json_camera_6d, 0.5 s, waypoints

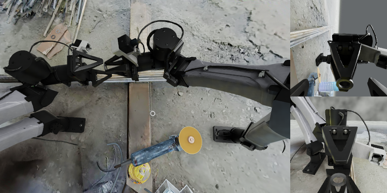R -116 -95 372, -99 15 2, -14 -97 19, 24. L -137 -92 383, 99 -14 4, 0 -22 -97, 91. Camera 564, -3 -17 -99
{"right": {"position": [-0.116, -0.095, 0.372], "rotation": [-0.044, -0.183, -0.982, -0.140, -0.972, 0.187], "gripper": 0.024}, "left": {"position": [-0.137, -0.092, 0.383], "rotation": [-0.145, -0.965, 0.219, 0.004, -0.222, -0.975], "gripper": 0.091}}

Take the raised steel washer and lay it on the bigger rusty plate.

{"right": {"position": [-0.116, -0.095, 0.372], "rotation": [-0.043, -0.182, -0.982, -0.140, -0.972, 0.186], "gripper": 0.017}, "left": {"position": [-0.137, -0.095, 0.372], "rotation": [-0.153, -0.969, 0.193, -0.022, -0.192, -0.981], "gripper": 0.088}}
